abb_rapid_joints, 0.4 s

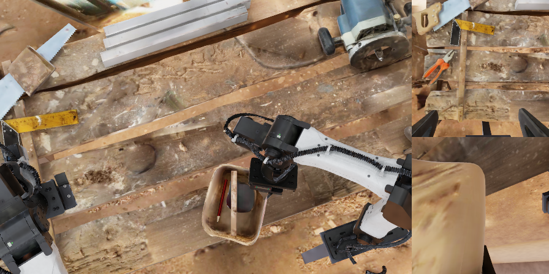R joints 43 93 79 -82 -21 70, 152 -88 151, -32 19 -93, -48 -88 -2, 3. L joints 14 77 99 -83 7 11, 280 358 312, 49 0 -87, 1 -100 1, 94. Camera -12 115 1299, 28 -10 -95, -33 -94 0
T_ROB_R: MoveAbsJ [42.8,93.3,79.3,-82.2,-20.8,69.9], vmax, fine, tool0;
T_ROB_R: g_MoveTo 3.4;
T_ROB_L: MoveAbsJ [13.8,77.5,99.3,-83.3,6.6,11.1], vmax, fine, tool0;
T_ROB_L: g_MoveTo 94.0;

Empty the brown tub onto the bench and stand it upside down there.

T_ROB_R: MoveAbsJ [40.7,89.8,86.1,-86.6,-9.7,45.5], vmax, fine, tool0;
T_ROB_R: g_MoveTo 0.0;
